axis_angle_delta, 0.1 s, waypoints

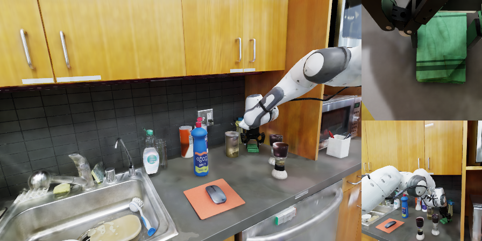R 763 -224 14, 19 -17 -97, 61 79 -2, 62. Camera -21 575 441, 90 -38 -21, -40 -91 -8

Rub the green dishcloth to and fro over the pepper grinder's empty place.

position: -3.2 -1.1 -0.2; rotation: 0.34 -0.52 -0.78 1.7; gripper: 2.2
